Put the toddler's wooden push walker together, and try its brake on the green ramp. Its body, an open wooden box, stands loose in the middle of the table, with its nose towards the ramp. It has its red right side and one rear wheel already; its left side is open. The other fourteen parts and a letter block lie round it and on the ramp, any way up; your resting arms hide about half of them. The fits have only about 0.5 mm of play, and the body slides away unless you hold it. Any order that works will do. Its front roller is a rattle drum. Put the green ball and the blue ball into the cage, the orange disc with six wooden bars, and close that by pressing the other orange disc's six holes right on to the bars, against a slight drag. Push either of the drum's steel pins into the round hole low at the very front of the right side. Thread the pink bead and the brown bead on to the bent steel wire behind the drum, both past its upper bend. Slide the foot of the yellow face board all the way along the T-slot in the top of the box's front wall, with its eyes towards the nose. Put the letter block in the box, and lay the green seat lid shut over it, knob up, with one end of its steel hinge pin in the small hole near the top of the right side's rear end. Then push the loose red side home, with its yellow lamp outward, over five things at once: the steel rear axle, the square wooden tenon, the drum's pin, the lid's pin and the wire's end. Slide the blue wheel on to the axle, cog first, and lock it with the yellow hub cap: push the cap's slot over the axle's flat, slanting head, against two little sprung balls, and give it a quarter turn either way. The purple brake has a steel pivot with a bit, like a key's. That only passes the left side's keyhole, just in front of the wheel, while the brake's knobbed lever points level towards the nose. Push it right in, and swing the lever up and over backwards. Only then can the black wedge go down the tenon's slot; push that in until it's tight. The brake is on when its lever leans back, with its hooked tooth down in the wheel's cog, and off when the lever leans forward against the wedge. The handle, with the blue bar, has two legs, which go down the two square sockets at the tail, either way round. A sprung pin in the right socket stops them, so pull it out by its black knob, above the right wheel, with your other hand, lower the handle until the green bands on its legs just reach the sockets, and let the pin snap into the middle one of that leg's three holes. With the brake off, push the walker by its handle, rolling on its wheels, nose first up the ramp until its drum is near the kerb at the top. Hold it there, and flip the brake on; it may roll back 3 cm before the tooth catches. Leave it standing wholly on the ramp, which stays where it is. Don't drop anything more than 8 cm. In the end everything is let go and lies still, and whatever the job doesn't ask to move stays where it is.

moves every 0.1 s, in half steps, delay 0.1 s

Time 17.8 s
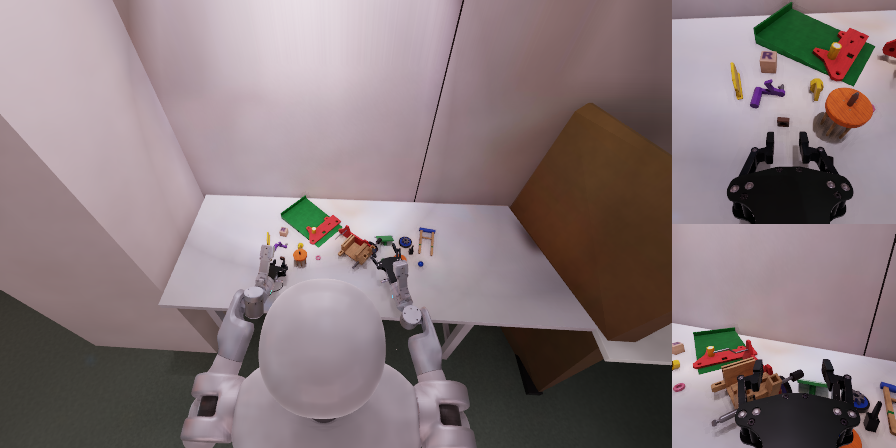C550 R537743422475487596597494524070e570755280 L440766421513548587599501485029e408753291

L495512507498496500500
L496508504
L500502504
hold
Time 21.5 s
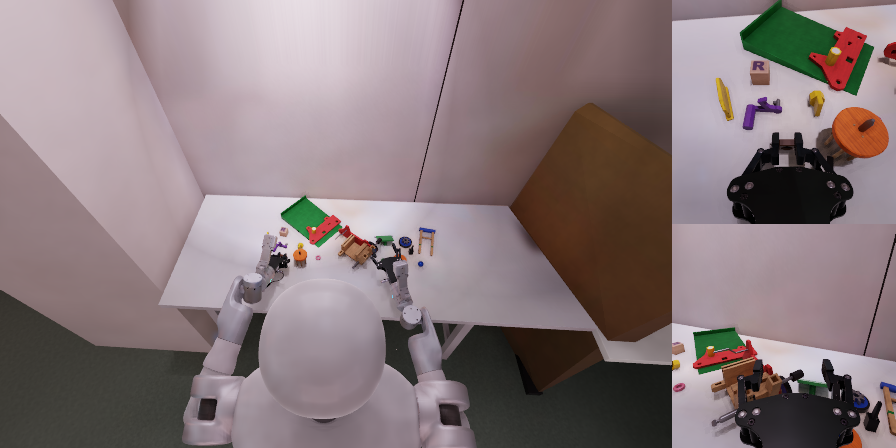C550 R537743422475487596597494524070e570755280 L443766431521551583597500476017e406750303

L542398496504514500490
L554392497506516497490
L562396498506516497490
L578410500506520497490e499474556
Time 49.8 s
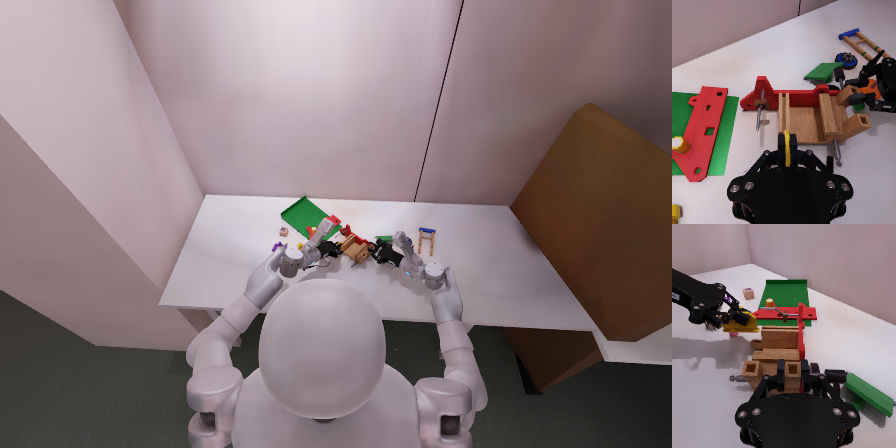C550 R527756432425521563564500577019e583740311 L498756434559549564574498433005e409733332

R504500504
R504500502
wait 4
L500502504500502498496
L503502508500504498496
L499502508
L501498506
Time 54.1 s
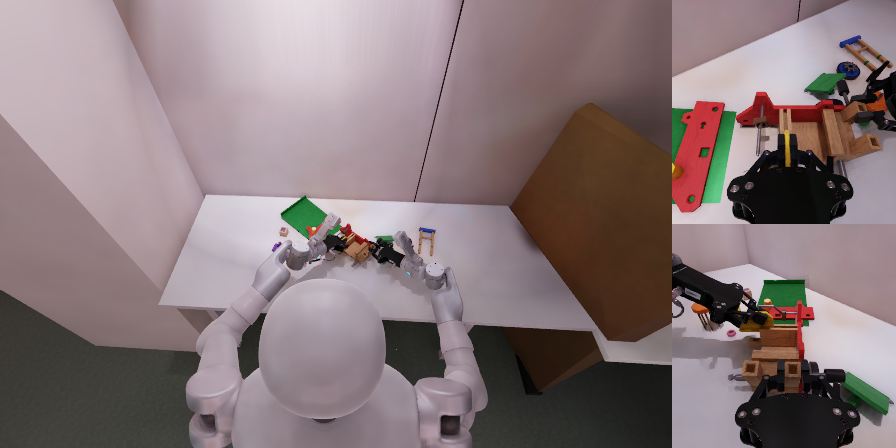C550 R528756432426521563565500576019e583740311 L505756441560549563573498432005e416730338

L516498517
R496500498 L513498513
R494500497 L514498515
R492500497 L514496517
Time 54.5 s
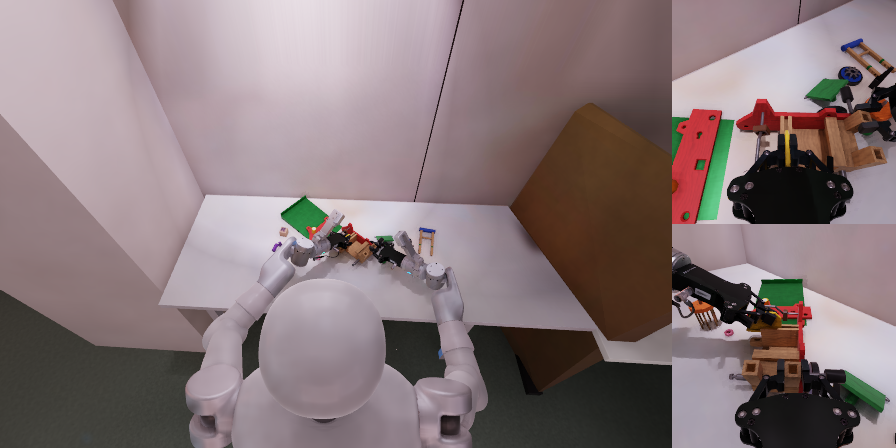C550 R529756433426521564566500575019e583740311 L508757445560549563573498432005e420729340

R489500495 L511496513
R487500493 L511496513502500500508
R487500493 L513496513
R485500493 L515494513
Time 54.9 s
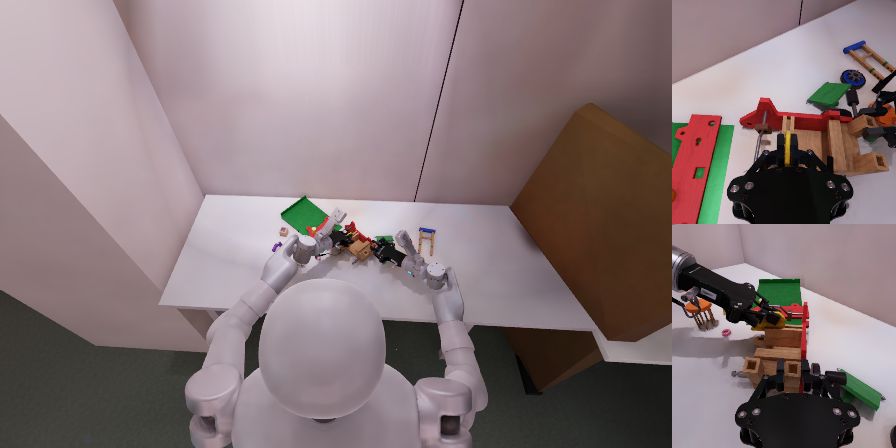C550 R530756433427521565566500575020e583740311 L509757447560549563573498432007e422727342

R485500491 L511494505500500500508
R483500492 L506494499
R483500492 L506494497
R483500492 L506496497502502498508
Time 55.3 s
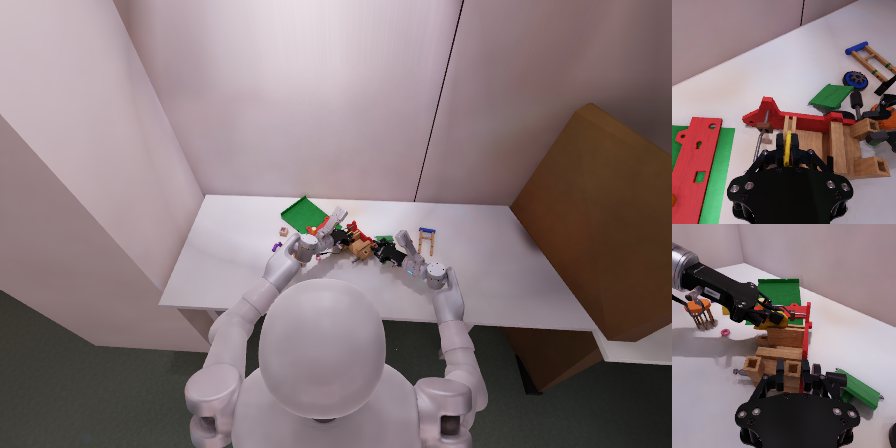C550 R530756433427521565567500575020e583740311 L510757448559550563573498432008e424727343

R483500492 L506496497
R483500492 L506496497
R483500492 L506496497
R483500492 L506496499
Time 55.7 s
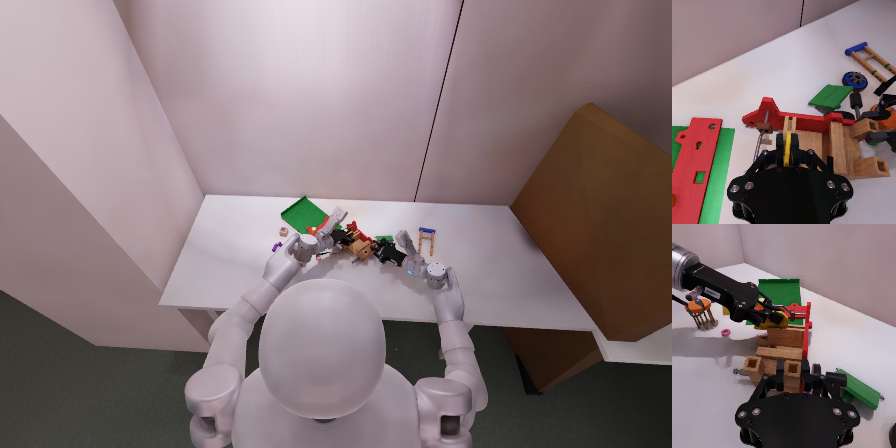C550 R530756433427521565566500575020e583740311 L510756448560549563573498432008e424727343

R483500492 L506496499
R483500492 L506496497
R483500492 L506496497
R485500491 L506496497
R485500491 L506496497
R485500491 L506496497
R485500493 L506498497
R485500493 L504498500
R487500493 L504498498
R487500495 L504500498
L498506498
L498506498
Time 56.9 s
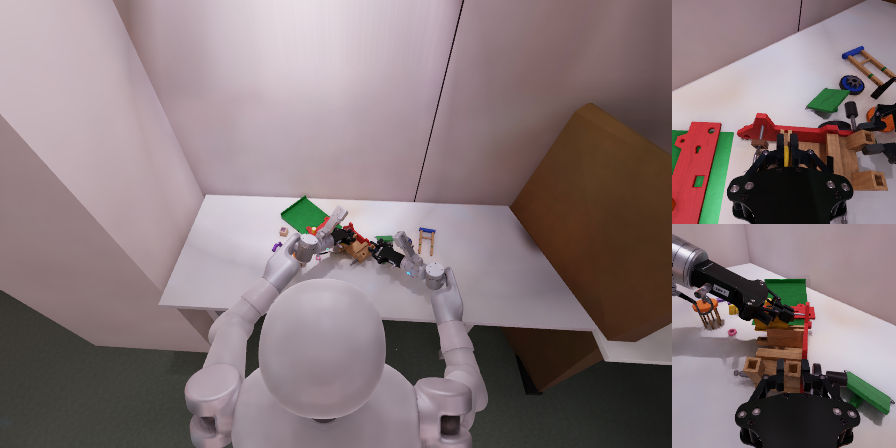C550 R528756432425521563565500576020e583740311 L511755448561548563573498431007e424727343

L498506498
L498504500
L500504502498502502500
L502504502498506502500
L504504504500506500500
L505502506502506500500
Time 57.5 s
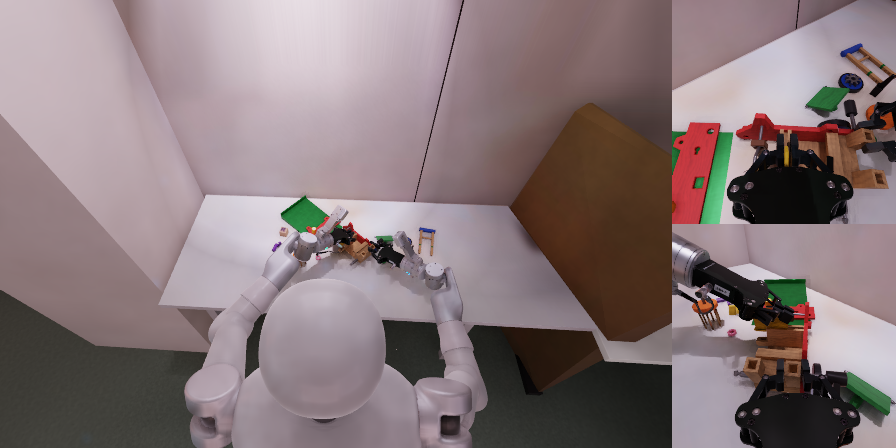C550 R528756432425521563565500576020e583740311 L511756448562549561571498430007e424725344

L507502505502506500500
L507500507502506500500
L505500508500506500500
L505500506500506500500
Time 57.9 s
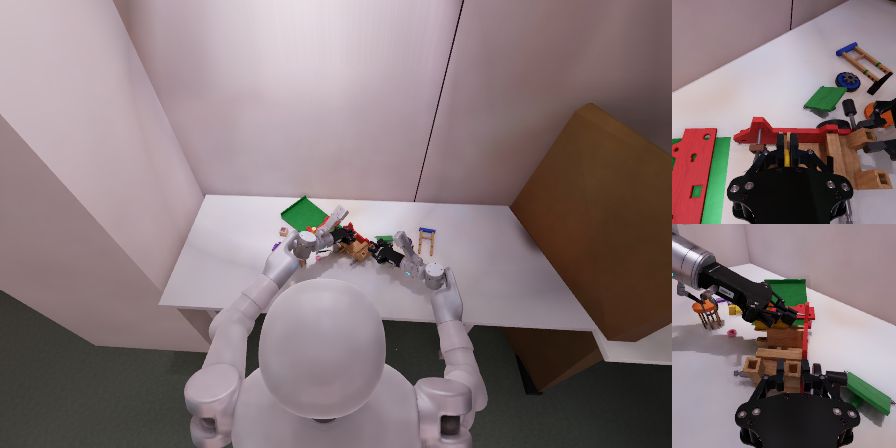C550 R528756432425521563565500576020e583740311 L512756449565548559568498426007e425724345

L502498504
L498498502
hold
hold
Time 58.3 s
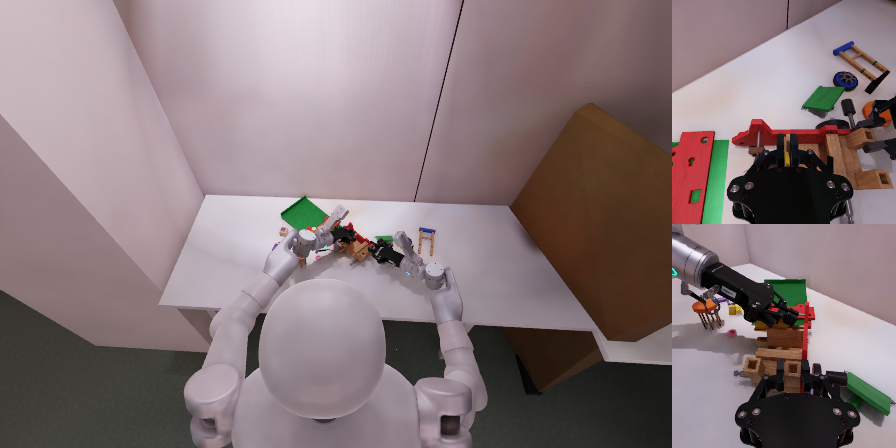C550 R528756432425521563565500576020e583740311 L512756449566549557566498425007e425723345

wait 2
L498498500502500500514
L498498500502500500505
hold
L498504500
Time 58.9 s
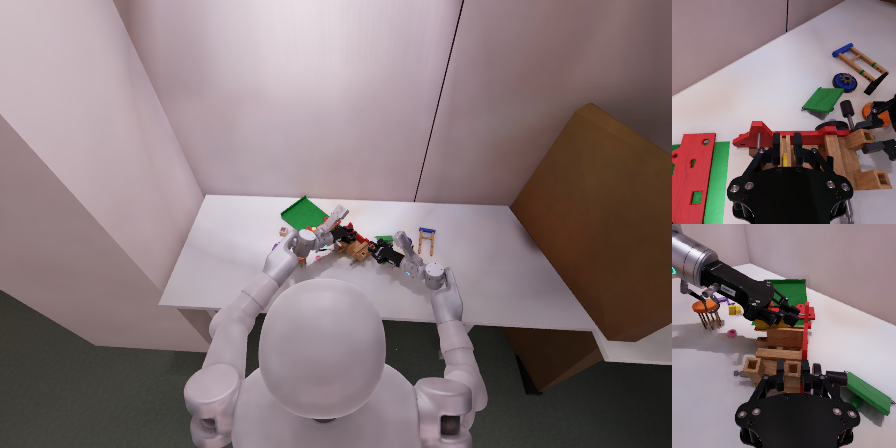C550 R528756432425521563565500576020e583740311 L512756449567548557566499425014e425723345

hold
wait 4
L483488486
L465474469
L461474472501508510506
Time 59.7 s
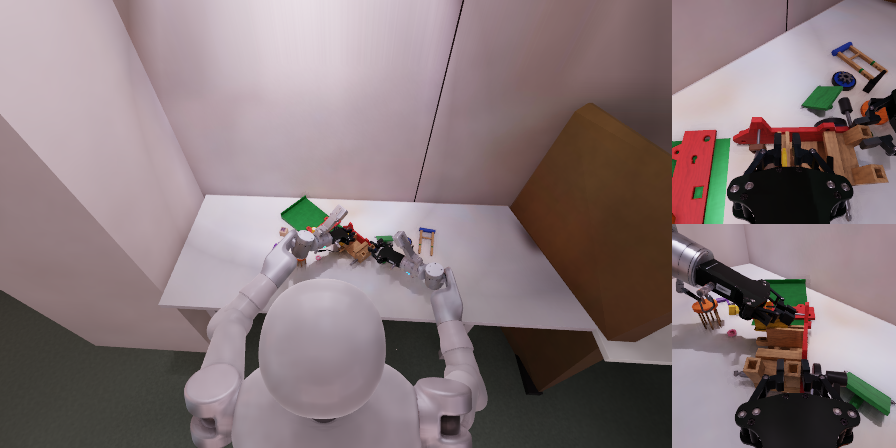C550 R528756432425521563565500576020e583740311 L510754447566548558566499425012e422723345

L468480477502514520506
L473478487505520528510
L475478488505522530507
L473478493505520532510
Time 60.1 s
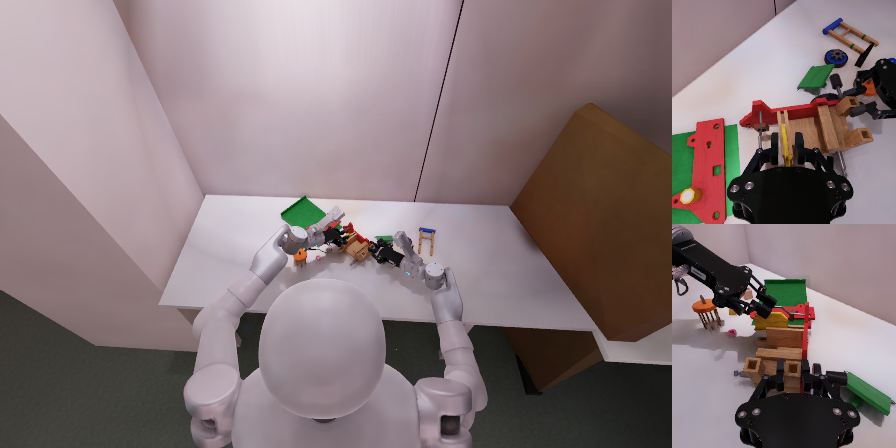C550 R528756432425521563565500576020e583740311 L504752442565557550556509418021e415718345

L473482491505520532507
L473482491503522532510
L469484491503522532506
L469484493505522532509
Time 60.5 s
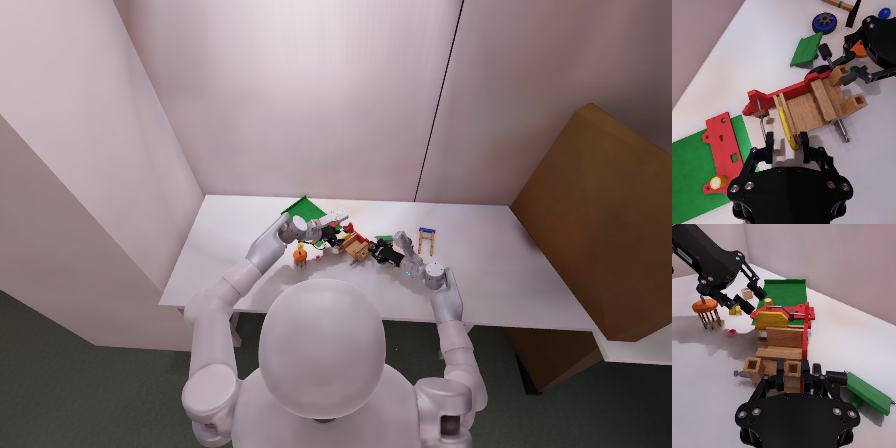C550 R528756432425521563565500576020e583740311 L499750439558570542539521410032e412707349

L471486491505522530507
L471486491505520530510
L469488491505520532507
L471488491505522532510
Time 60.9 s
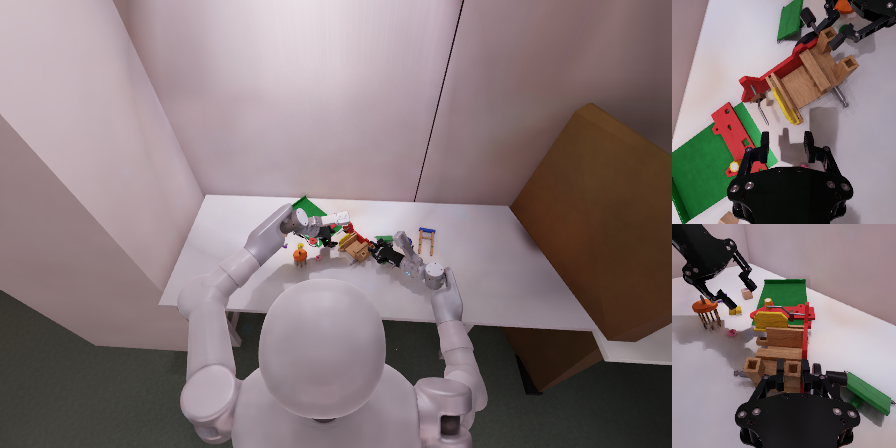C550 R528756432425521563565500576020e583740311 L492749436547581535518530406043e412697352

L473488489505522530507
L473490489505522530509
L473494487503522532506
L477494486503524532510
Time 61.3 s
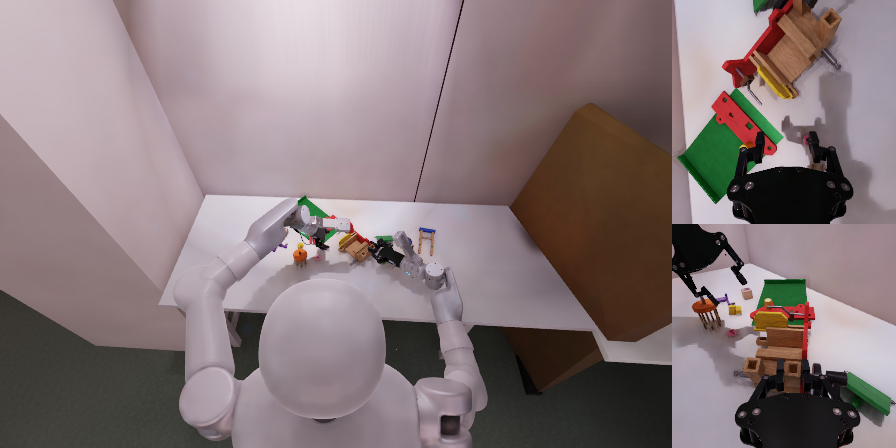C550 R528756432425521563565500576020e583740311 L486748434533589531496534406053e413689353

L475494486505522532507
L473496487505522530509
L476498484503524530506
L477500486503522532506
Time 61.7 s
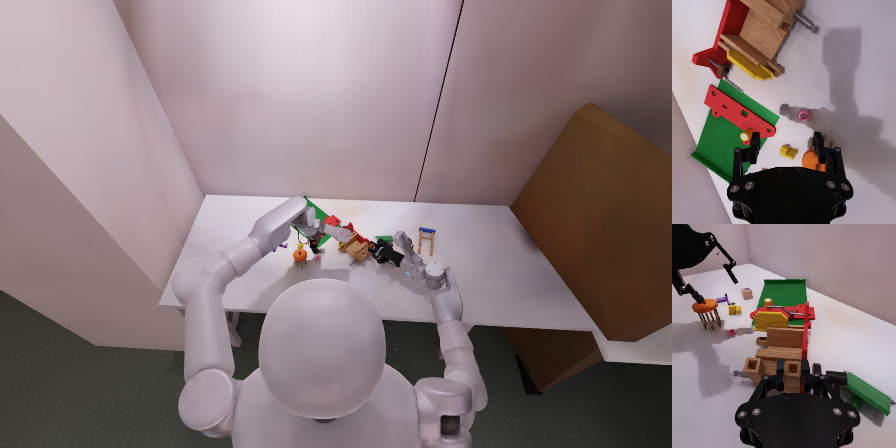C550 R528756432425521563565500576020e583740311 L480748431517594529473533409064e415682353

L477500486505522532500e516454500
L476500484503524530500e516450498
L473498489505524532500
L475502486505522532500
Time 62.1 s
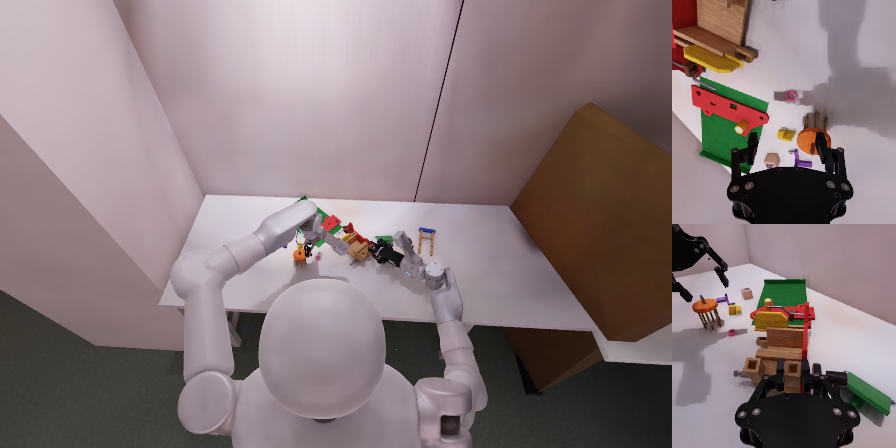C550 R528756432425521563565500576020e583740311 L474750428501596530452526416068e418675353

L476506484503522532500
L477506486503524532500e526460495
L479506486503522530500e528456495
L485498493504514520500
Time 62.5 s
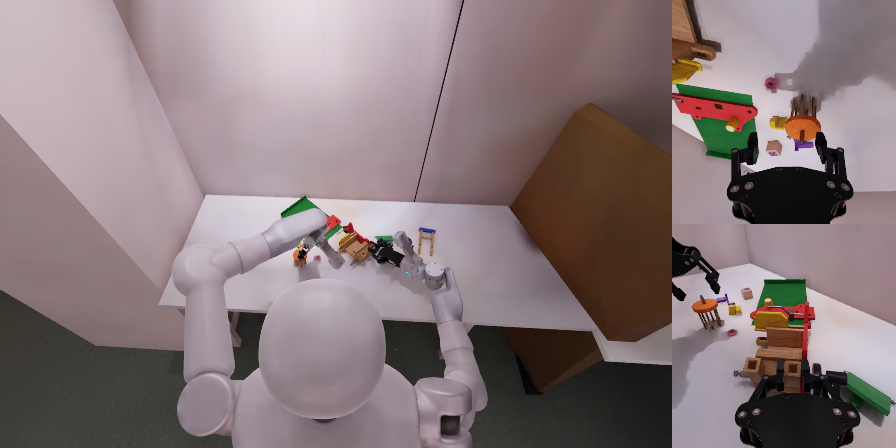C550 R528756432425521563565500576020e583740311 L469752425485593533435515426068e421670353

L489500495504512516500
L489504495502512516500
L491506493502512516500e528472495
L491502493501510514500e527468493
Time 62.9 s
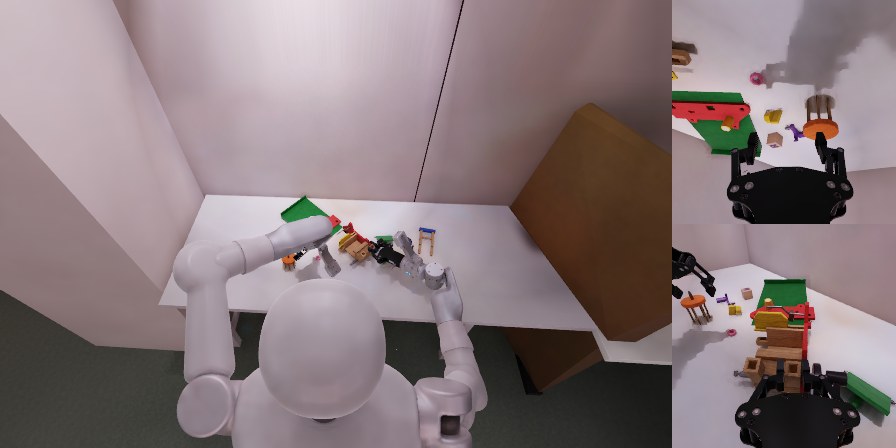C550 R528756432425521563565500576020e583740311 L466753424477591536427508432068e424666352

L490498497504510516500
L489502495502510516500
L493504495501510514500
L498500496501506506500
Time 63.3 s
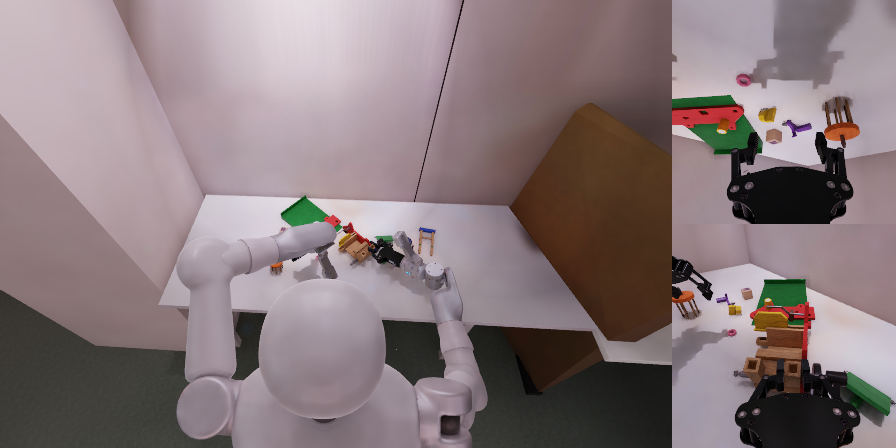C550 R528756432425521563565500576020e583740311 L463754423470587539422501437068e427662352

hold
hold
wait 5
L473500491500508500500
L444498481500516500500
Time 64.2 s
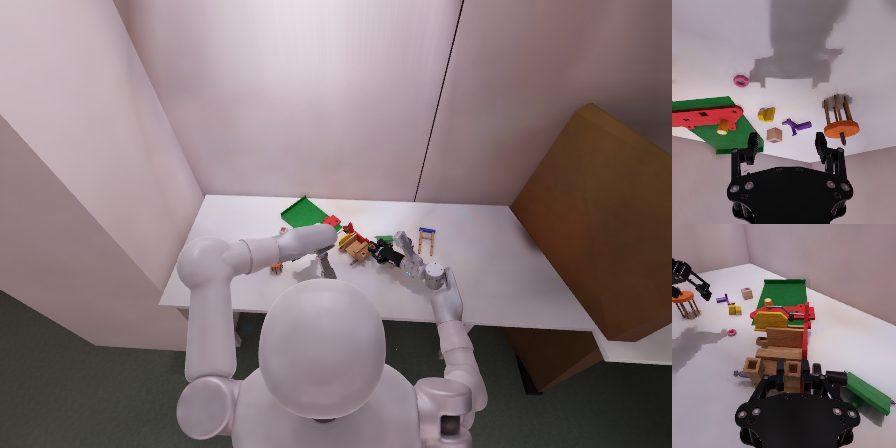C550 R528756432425521563565500576020e583740311 L463754422470587540420500440068e426661351

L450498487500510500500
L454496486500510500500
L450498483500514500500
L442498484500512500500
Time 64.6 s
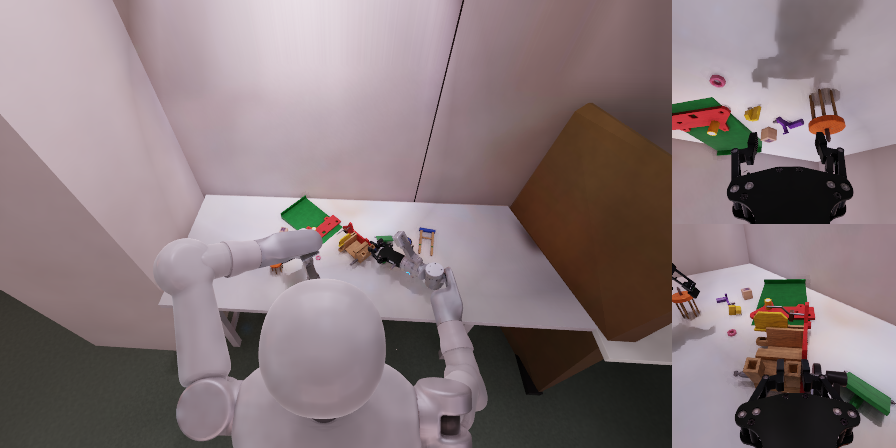C550 R528756432425521563565500576020e583740311 L453754419475587542414500448068e416658348

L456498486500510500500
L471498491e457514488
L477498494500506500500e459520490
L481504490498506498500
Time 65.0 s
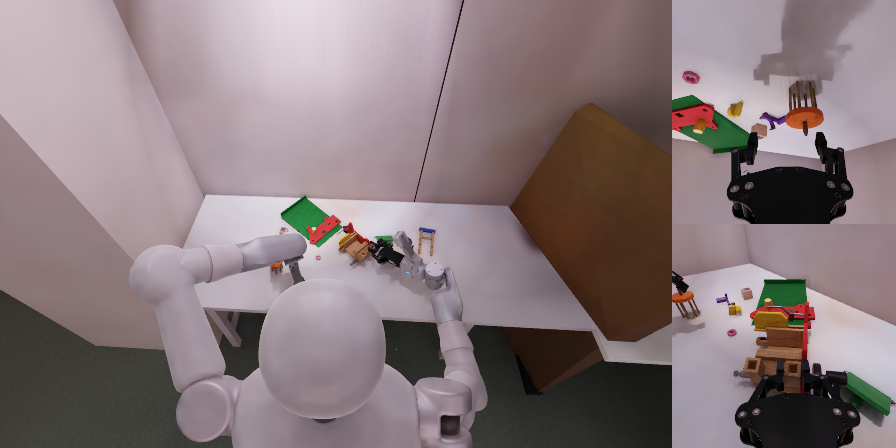C550 R528756432425521563565500576020e583740311 L445753417477587545411500454068e406657344

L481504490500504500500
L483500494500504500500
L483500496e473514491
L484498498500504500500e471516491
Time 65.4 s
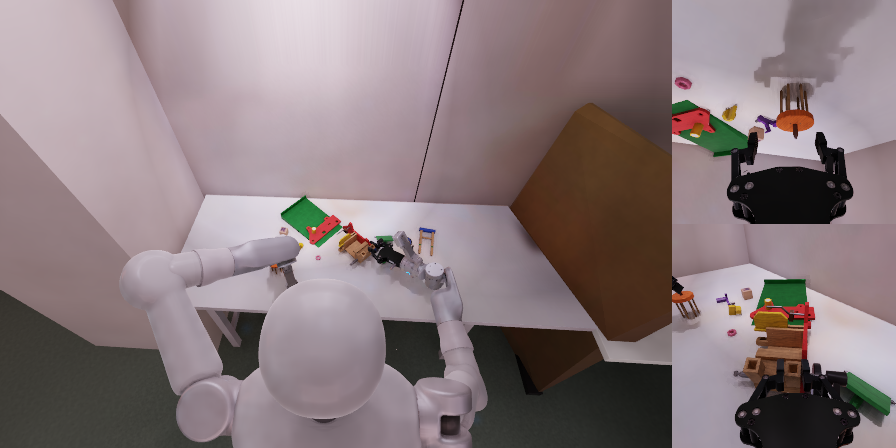C550 R528756432425521563565500576020e583740311 L442753415479587545410500457068e401659342

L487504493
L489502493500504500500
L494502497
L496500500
